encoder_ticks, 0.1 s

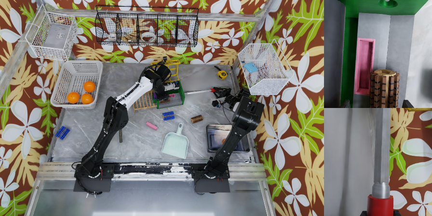R joints -28 127 66 29 -67 -114, 488 -385 69, 72 66 -20, 23 5 97, 24. L joints -38 143 138 -64 9 35, 429 -64 90, 18 -33 -93, -96 -25 -10, 50. Camera -161 -26 981, 49 -2 -87, 0 -100 2
1728,3490,2796,2375,1289,756,24,1619,3679,3623,1316,2147,2451,50

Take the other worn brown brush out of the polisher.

1728,3490,2796,2375,1289,756,18,1611,3664,3564,1377,2154,2432,51
